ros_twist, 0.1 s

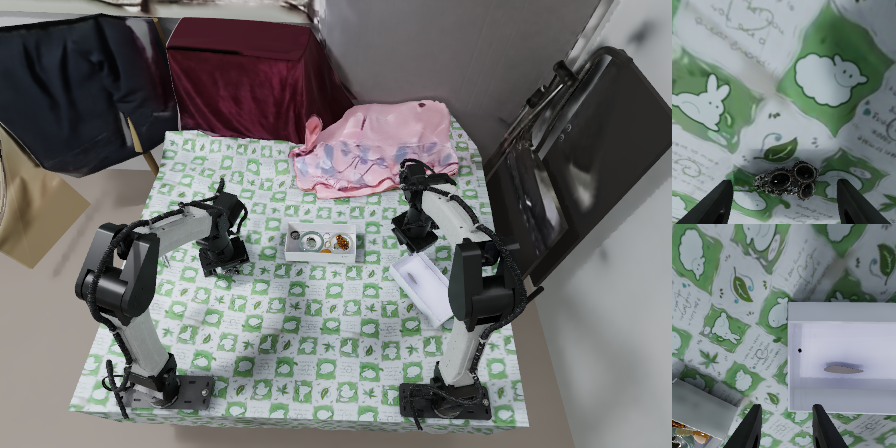R 346 -238 92, 1 1 -100, -82 -58 -2, 33. L 302 223 16, 0 0 -100, 42 -91 0, 67. Camera -148 -49 932, 55 0 -83, 3 -100 3

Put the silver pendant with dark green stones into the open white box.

right_twist: {linear: {x: 0.000, y: 0.000, z: 0.000}, angular: {x: 0.00, y: 0.00, z: 0.00}}
right_gripper: {position: 0.033}
left_twist: {linear: {x: 0.001, y: 0.002, z: -0.019}, angular: {x: 0.00, y: 0.00, z: 0.00}}
left_gripper: {position: 0.067}
